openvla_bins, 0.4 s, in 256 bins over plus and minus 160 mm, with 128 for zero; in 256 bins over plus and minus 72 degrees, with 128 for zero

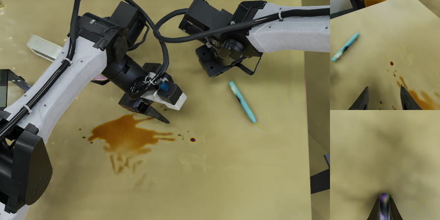R 114 -110 915, -4 5 100, 87 -49 6, 12. L 10 -2 836, 68 55 48, -52 83 -20, 44. Camera 873, -8 -27 -96

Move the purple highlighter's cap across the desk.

118 124 105 131 123 127 0 128 128 128 128 128 128 122
